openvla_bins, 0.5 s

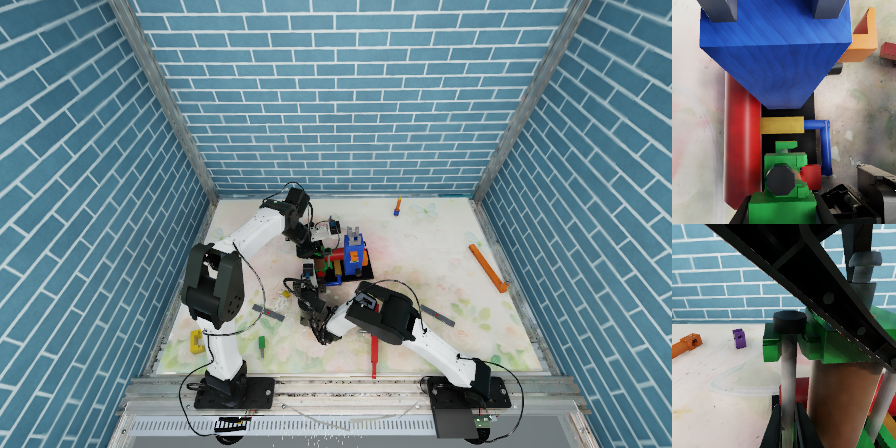R -87 137 910, -6 -77 63, 100 -4 5, 7. L -48 86 870, 51 49 71, 13 77 -63, 36. Camera 861, -1 -64 -77

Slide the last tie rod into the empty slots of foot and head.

128 129 128 128 128 126 60 128 128 128 128 128 128 0
